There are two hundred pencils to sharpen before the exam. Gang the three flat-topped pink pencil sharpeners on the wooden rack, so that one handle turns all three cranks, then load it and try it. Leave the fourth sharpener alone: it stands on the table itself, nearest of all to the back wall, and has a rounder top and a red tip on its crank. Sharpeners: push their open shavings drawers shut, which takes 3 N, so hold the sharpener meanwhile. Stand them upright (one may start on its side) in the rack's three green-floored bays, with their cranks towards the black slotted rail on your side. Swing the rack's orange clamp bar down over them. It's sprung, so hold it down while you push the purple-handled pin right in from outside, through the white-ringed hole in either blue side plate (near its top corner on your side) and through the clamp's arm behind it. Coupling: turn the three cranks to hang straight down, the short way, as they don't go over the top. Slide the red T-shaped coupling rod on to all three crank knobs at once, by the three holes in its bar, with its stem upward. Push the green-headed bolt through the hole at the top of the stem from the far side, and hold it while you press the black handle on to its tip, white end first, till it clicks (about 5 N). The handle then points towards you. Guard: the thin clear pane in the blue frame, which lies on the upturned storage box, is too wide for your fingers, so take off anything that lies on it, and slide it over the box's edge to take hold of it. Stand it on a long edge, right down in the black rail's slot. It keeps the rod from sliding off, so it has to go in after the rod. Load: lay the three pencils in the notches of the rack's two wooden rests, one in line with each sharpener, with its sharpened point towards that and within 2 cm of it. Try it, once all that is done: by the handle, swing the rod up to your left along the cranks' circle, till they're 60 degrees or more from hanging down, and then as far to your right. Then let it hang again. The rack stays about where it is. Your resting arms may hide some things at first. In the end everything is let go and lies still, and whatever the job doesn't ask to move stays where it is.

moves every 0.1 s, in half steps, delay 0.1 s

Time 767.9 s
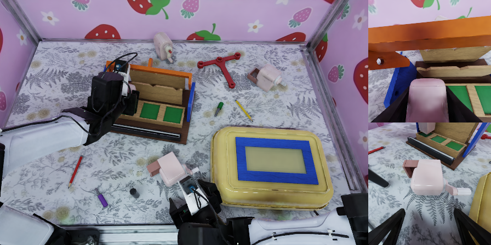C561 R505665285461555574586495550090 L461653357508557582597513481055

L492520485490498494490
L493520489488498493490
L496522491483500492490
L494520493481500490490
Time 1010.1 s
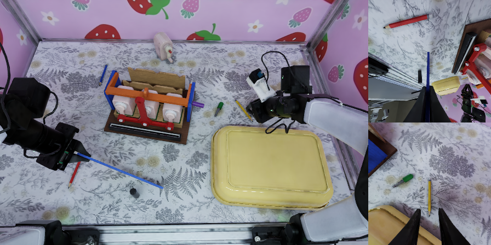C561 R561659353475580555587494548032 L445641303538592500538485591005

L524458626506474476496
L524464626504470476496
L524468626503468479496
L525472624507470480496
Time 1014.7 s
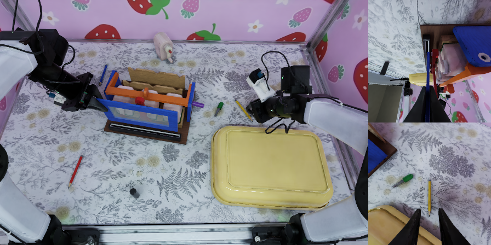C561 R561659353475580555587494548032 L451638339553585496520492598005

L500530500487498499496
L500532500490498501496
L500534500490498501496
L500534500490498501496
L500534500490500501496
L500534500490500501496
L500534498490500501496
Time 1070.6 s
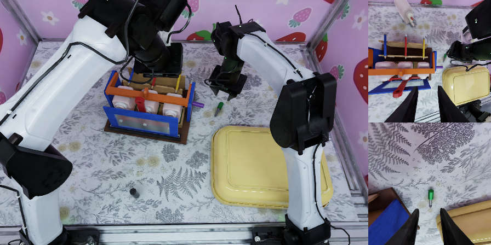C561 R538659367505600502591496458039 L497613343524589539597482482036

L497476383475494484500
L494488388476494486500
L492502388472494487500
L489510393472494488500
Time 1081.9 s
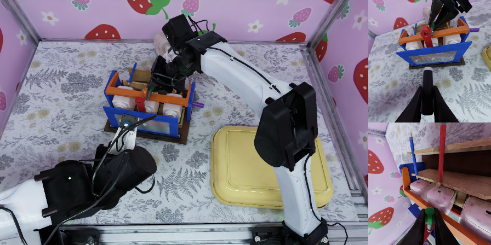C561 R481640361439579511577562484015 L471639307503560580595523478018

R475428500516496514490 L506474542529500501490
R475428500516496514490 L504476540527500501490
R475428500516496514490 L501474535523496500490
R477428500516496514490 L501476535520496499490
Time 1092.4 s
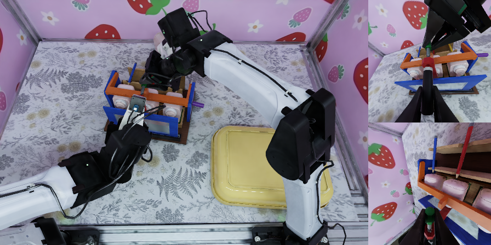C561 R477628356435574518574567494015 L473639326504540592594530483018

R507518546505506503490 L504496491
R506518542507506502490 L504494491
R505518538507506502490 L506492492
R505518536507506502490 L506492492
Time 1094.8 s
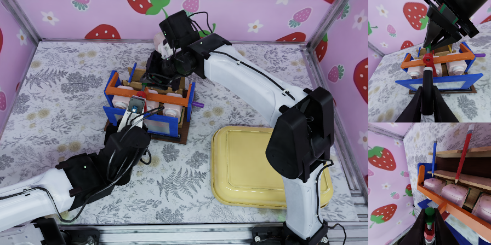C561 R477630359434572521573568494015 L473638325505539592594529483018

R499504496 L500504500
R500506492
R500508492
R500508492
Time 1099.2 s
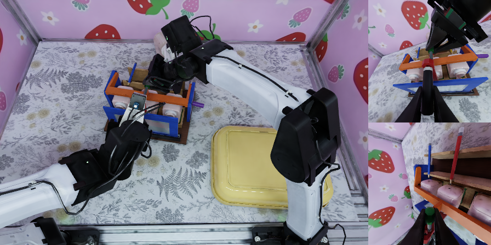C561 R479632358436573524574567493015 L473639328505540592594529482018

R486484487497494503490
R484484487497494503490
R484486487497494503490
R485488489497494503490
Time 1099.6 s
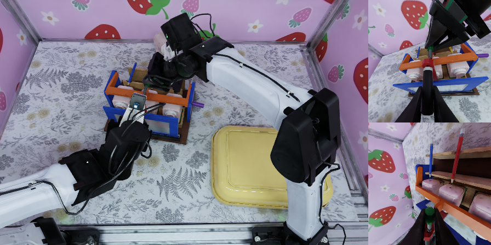C561 R478630357435573522574567493015 L473639328505540591594529482018

R499494511
R497492513 L500496502
R497492513 L500496502
R497494513 L500496502
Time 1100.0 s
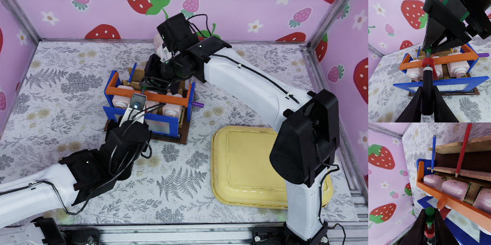C561 R477630355435573520574567494015 L473639327505540591594530482018

R497496513 L500496502
R497498513 L500496502
R497498513 L500496502
R497500513 L500496502
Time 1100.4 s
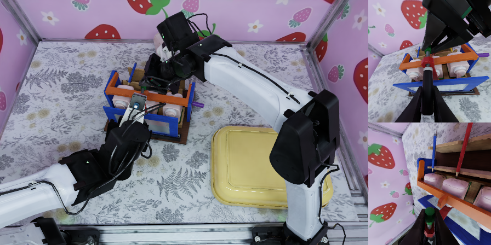C561 R477629355435573519574567493015 L473639327505540591594530482018

R498502517 L500496502
R498504517 L500496502
R498506515
R498506515
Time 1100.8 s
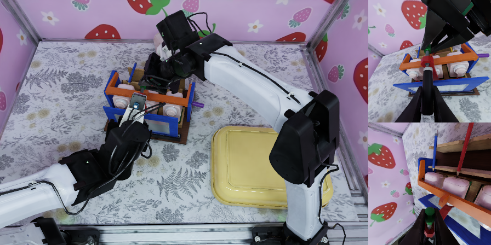C561 R477628355435573519574567493015 L473639328505540592594530482018

R498506515
R500504515
R500504515
R503504512
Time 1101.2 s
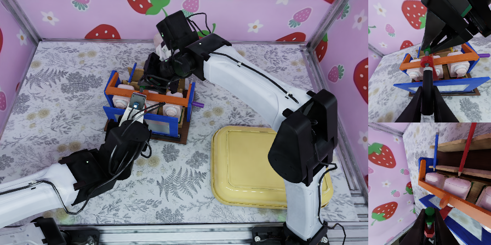C561 R476629355434573518573568494015 L473639328505540592594530482018

R503502512
R505502511
R505502511
R504502509
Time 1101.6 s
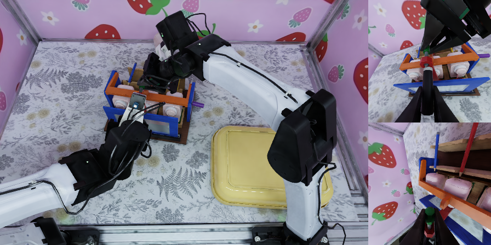C561 R476629355433572518573568494015 L473639328505540592594529482018

R504502509
R506502509
R506502509
R506502507
R506502507
R506504507
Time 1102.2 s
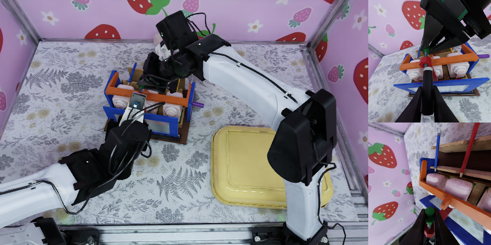C561 R476628355433572519572569494015 L473639328505540592594529483018

R505504505
R505504505
R505504505
R505504503
R504504501
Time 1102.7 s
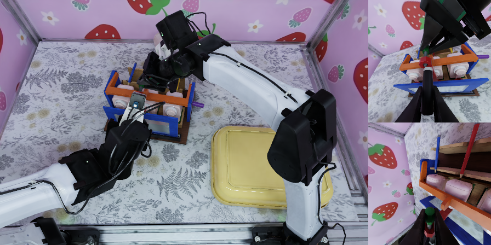C561 R476628356433572520572569495015 L473638328505539592594529483018

R503504497 L497504497
R501504498 L495508497
R501504496 L495508497
R501502496 L495508497
R501504496 L497508495
R501502496 L497508495
R501502496 L495508497
R501502498 L495508497
R501502498 L495508497
R501502498 L497508497
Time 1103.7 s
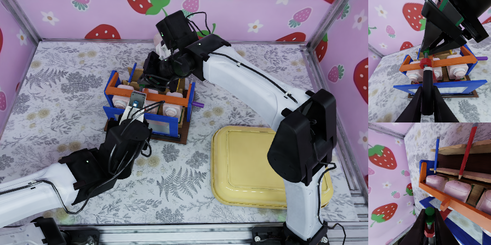C561 R476628356434572521573568494015 L474638328505539592594528483018

L495506497
L497506497
L497504497
L498504499
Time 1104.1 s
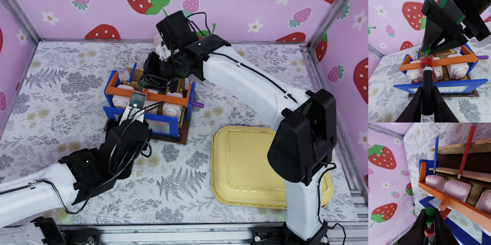C561 R476629356434573520573568494015 L473638328505539592594529483018

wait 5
R500500502
hold
R500504502
R502506500
R502508501
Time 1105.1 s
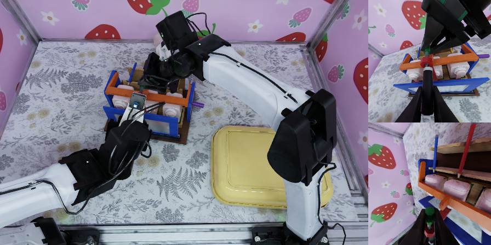C561 R476629356434573520573568494015 L473639328505540592594529482018

R502508501
R504504501 L502496500
R504504501 L502496500
R504504501 L500496500
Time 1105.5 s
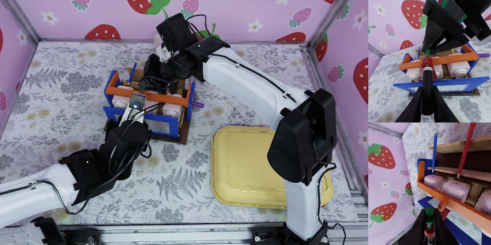C561 R476630356434573519573568494015 L473639328505540592594529482018

R506504500
R506504500
R506504500
R508502500
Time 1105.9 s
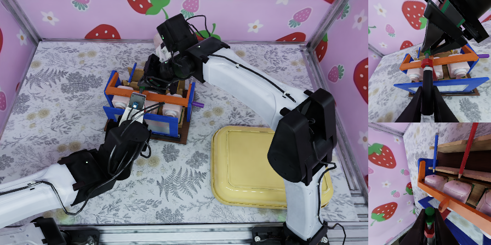C561 R476630356433572519572569494015 L473639328505540592594529482018

R508504500
R508504500
R508502500
R508502500
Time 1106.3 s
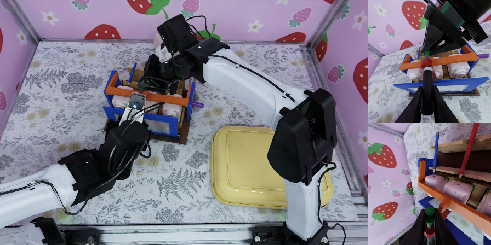C561 R476630356432571519572570495015 L473639328505540592594529482018

R508502500
R508502500
R508502498
R506502499
R506502499
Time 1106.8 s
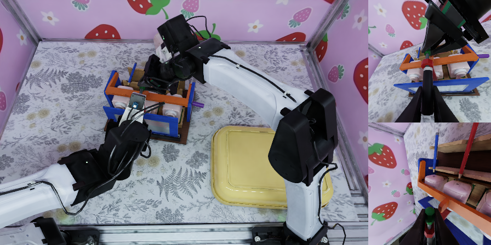C561 R476630356433571519572569494015 L473639328505540592594529482018

hold
hold
hold
hold
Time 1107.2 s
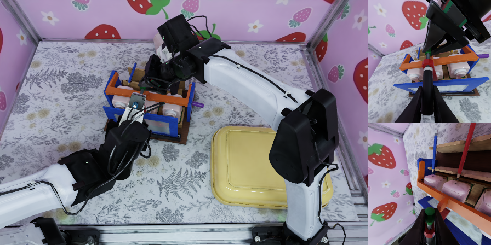C561 R476630356433572519572569494015 L473639328505540592594529482018

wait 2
L502496501502498500490
L503494503
R499502496 L501492506503498497490
R496502491 L500492506
R495502487 L501492506
R493504481 L503492503
R491504480496498501490 L503494503
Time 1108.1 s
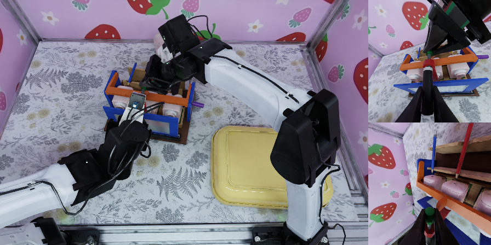C561 R477630355434572520573568494015 L473638328505539592594529482018

R489506474 L501494504
R486508469494498500490 L502494501
R485508465492496500490 L504496499
R484510461492496500490 L503496495
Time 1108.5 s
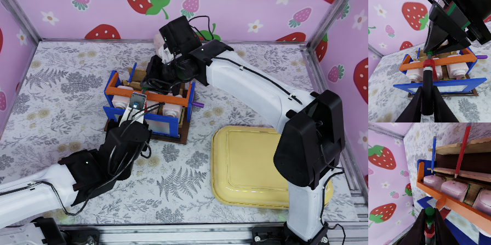C561 R478630355434572522573568495015 L474638328506539592594528482018

R482512455490494501490 L499494494
R481512457490494501490 L497496497
R480512455488494501490 L495496497
R477514452488494501490 L495496495
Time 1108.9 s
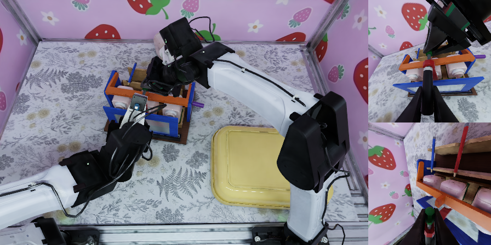C561 R478630354435572524573568495015 L474638327506539592594529482018

R477512452488492501490 L495496495
R477514452487492499490 L495496495
R477514456486492502490 L495496497
R478514456486492502490 L496496499
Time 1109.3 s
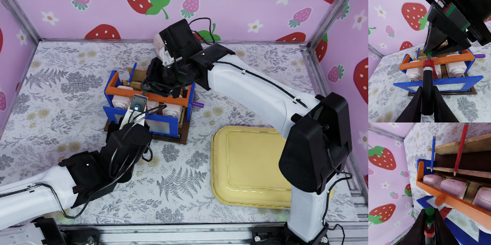C561 R478630354435572525573568495015 L474638326506539592594529482018

R478514456486492502490 L494496500
R479514458486490502490 L494496500
R479512460488490501490 L496496499
R488508476492494500490
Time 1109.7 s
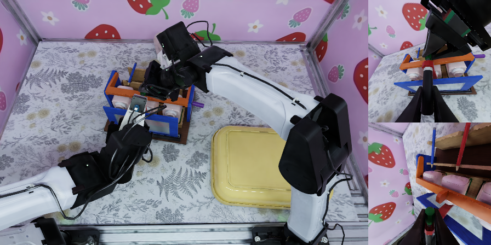C561 R477630351434572522573568494015 L474638326505539592594529483018

R493506487494496500490
R493506487494496501490
R493506487494496501490
R493506489
R493504489
R493504489
R494504491
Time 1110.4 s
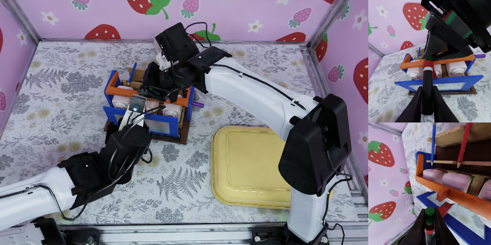C561 R476631349434573519573568493015 L474638326505539592594529483018

R499504502
R500502506
R500502506
R500502506
R499502504
R499502504
R499502504
R499502504
R499502504
R499502504
R498506490498498499490 L505498503
R496508474494496500490 L505496503
R495514456487492499490 L506488507505500495490
R492518438479486499490 L505482511506498492490
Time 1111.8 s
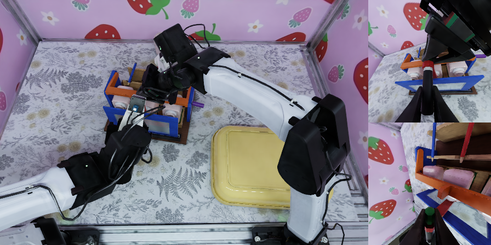C561 R475631348434573517573568493015 L473638326504539592594529484018

R491520426475484498490 L508476515508498490490
R492522413470480497490 L510472516509498487490
R493522415470482497490 L510472516509498487490
R493522415470482497490 L510472516509498487490
R495516441481488499490 L509480510506500492490
R498512461487492499490 L510488506505502495490
R497512466489494499490 L510490506503502495490
R500508477495498497490 L507496502501502498490
R501504489500500498490 L506500500
R503502497502502500490 L504504499498502500490
R503500503504504499490 L504506499
R505502503503504497490 L504506499
R506500509506506499490 L503508497497504503490
R506498515508508498490 L503510495
R507496519510510498490 L503514495495504503490
R507496521510510498490 L503512495495504503490
R508494525512510499490 L502514493495504505490
R510492531514512498490 L500518494493504506490
R509492529514512498490 L500516494493504506490
R509492529514512498490 L500516494495504505490
R509492529514512498490 L500516494493504506490
R509492529514512498490 L500516494493504506490
R509492529514512498490 L502516491493504506490
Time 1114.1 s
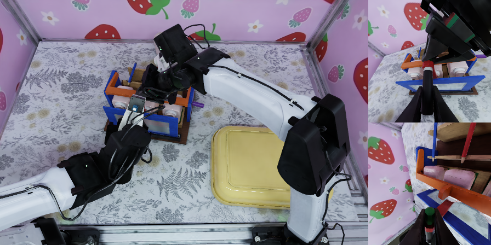C561 R475631348433572518572569494015 L473638326504538592594529484018

R511492528514512497490 L502516491495504505490
R512492524512510497490 L504516491495504505490
R512492524511510495490 L502516493495504505490
R512494522509508496490 L500516494495504505490
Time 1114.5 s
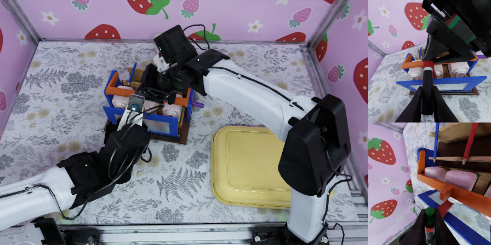C561 R475631348432571519572570494015 L473638326503538592594529485018

R512494522507508496490 L500516494495504505490
R512494522508508498490 L500514494495504505490
R511494520506506499490 L500514494495502505490
R506494517506506499490 L500514494495502505490
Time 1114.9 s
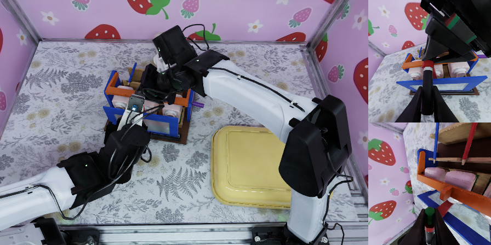C561 R475631348433572521572569495015 L473638326503538592594529485018

R506494515504504499490 L500514494495502503490
R506494515504504499490 L500514494495502503490
R506494515 L500512494495502503490
R506494515 L500514494495502503490
R505494513 L500512494495502503490
R505494513 L500512494495502503490
R505494513 L499512494495502505490
R503494514 L499512494495502505490
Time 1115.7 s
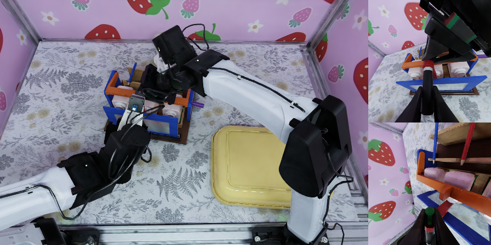C561 R475631348434572521573568494015 L473638326503538592594529484018

R501494512 L499510496
R501494512 L499510496
R501494512 L497510497
R499494513 L497510495
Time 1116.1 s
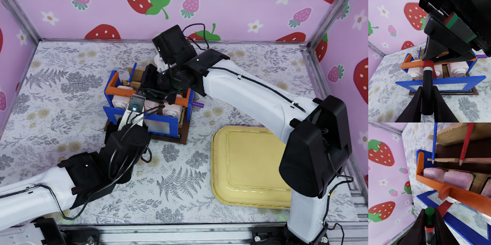C561 R475631348435573521574567494015 L473638326504539592594529484018

R499494513 L497510495
R499494513 L497510495
R499494513 L497510495
R499494511 L497510495
R499494513 L497510495
R497496505 L497506497497500503490
R496498499501500504490 L499502496
R495498495500498502490 L499500496499500502490
R495500489499498502490 L501496496
R494500485497496503490 L501492496
R494502485 L501492496
R495500487 L501494498
R495500487 L501494498
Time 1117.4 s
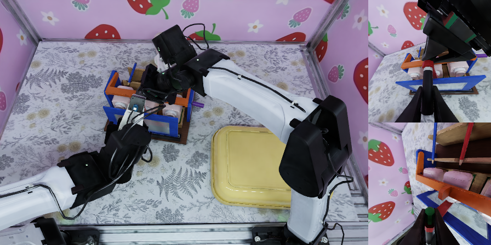C561 R475631348435573521574567494015 L473638326504539592594530484018

R495500487 L501494498
R495500487 L501494498
R495500487 L501494498
R495500487 L501494498
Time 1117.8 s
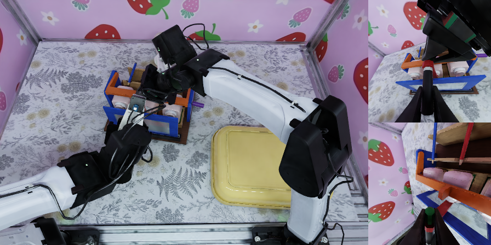C561 R475631348435573521574567494015 L473638326503539592594530484018

R495500487 L501494498
R495502487 L501494498
R495500487 L501494498
R495500487 L501494498
R495500487 L501494498
R495500487 L501494498
R495500487 L502494500
R495500489 L502492500
R495500487 L502492500
R495500487 L502494500
R495500487 L502494500
R495500489 L502494500
R495500489 L502494500
R495500489 L502494500
R495500487 L502494500
R495500487 L502494500
R495500489 L502494500
R495500489 L502494500
R495500489 L502494500
R495500487 L502494500
R495500489 L502494500
R495500489497498503514 L502492500
R495500489497498503514 L502494500
R495500489497498503512 L502494500
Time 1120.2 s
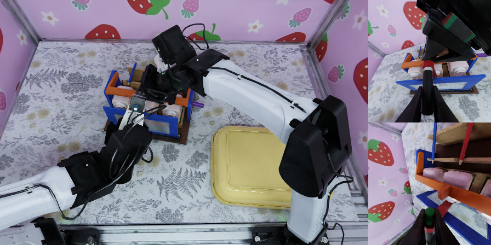C561 R476631350436573524574567494021 L473638325504540592594530483018

R484502463489488505500 L495494505
R478504448485484506500 L493494506
R478506448485484506500 L493496506
R493496454485486506500 L493494506
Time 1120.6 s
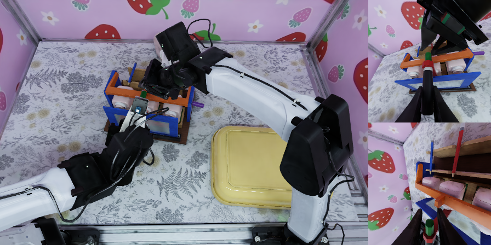C561 R478630353438573529574566493027 L474638324505540591593531482018

R509480469489488505500 L495494505
R535458485493492504500 L497496505
R554438493497494503500 L497496505
R574418498499494504500 L497496505
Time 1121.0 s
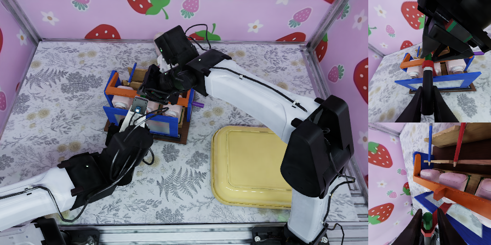C561 R478631349437574522575566492027 L474638325505540591593531482018

R587408501501494504500 L497496503
R588406496501494504500 L499496502
R586410490501492504500 L499496502
R566432485501490504500 L499496502
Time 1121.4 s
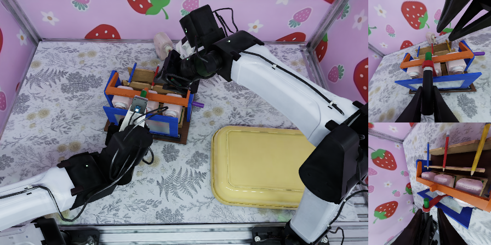C561 R491620351437574524574566491027 L474638325505540591593530482018

R549448483499490502500 L499496502
R526468481499490502500 L500496502
R511476485499490502500
R505478486499492504500
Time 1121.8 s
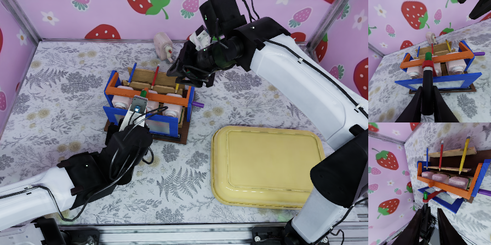C561 R498615351437574523575566491027 L474638325505540591594530482018

R504476491501494506500
R502476493501494506500
R503476495501494506500
R503476495503496505500
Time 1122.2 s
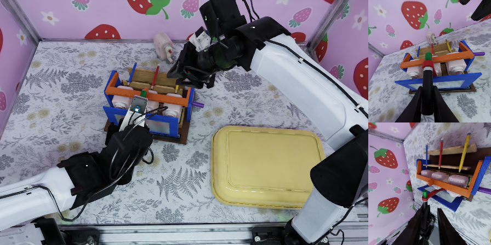C561 R499615350437574521575566492027 L474638325505540591594530482018

R503482497
R501490498
hold
R500506502
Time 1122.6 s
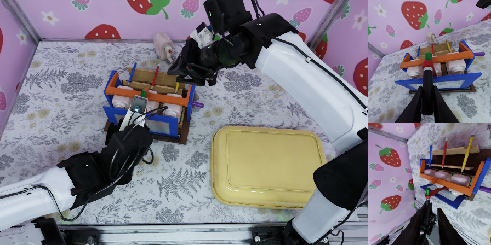C561 R499611349434572521573568494027 L474638325505540591594530482018

R500508502
R500508502
R499508502
R500506502
R500508502
R499508502
R499506502
R500506502
R500506502 L494498501501500498490
R500506502 L490498502
R500506502 L480494503
R500506502 L468490506
R500506502 L462486504
R500506500 L459482502
